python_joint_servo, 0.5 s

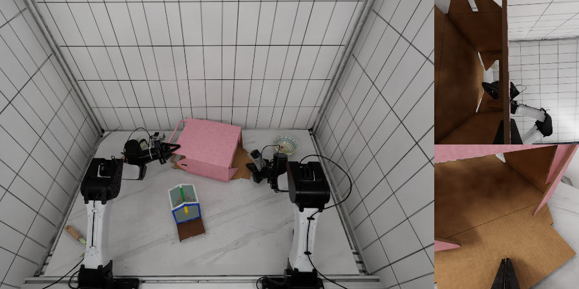R joints -1 128 60 34 -41 -27, 498 -205 17, 64 64 -42, 72 -69 5, 0. L joints -3 142 82 67 70 -95, 526 121 124, 31 -95 1, -2 0 100, 3. Camera -130 -64 898, 66 1 -75, 0 -100 -1
right.servo_j([-0.024, 2.233, 1.042, 0.601, -0.710, -0.474])
right.gripper.move(0.000)
left.servo_j([-0.052, 2.474, 1.428, 1.165, 1.216, -1.653])
left.gripper.move(0.003)

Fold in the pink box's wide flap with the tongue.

right.servo_j([-0.023, 2.234, 1.033, 0.613, -0.709, -0.465])
left.servo_j([-0.051, 2.463, 1.414, 1.156, 1.218, -1.639])
left.gripper.move(0.000)
